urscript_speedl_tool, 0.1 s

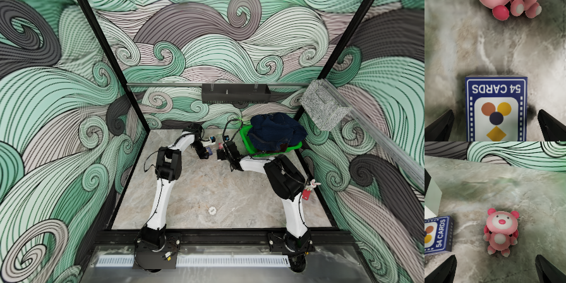R 83 739 554, -20 57 80, 97 1 24, 87. L -51 782 567, 35 93 14, 39 -1 -92, 95. Camera 799, 0 76 65, 100 0 0

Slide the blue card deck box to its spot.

speedl(in_tool([0.000, 0.000, 0.000, 0.00, 0.00, 0.00]), a=5) # right
rq_move(24) # right
speedl(in_tool([0.009, -0.002, -0.002, 0.01, 0.03, 0.00]), a=5) # left
rq_move(13) # left
